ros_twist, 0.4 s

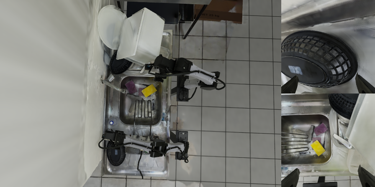R 267 -280 442, 49 -2 -87, -3 -100 1, 92. L 517 215 180, 22 38 -90, -11 -91 -41, 91. Camera 345 -62 1480, 0 -8 -100, -100 -4 0

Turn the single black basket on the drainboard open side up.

right_twist: {linear: {x: 0.000, y: 0.000, z: 0.000}, angular: {x: 0.00, y: 0.00, z: 0.00}}
right_gripper: {position: 0.092}
left_twist: {linear: {x: -0.007, y: 0.049, z: -0.034}, angular: {x: 0.00, y: 0.00, z: -0.01}}
left_gripper: {position: 0.091}
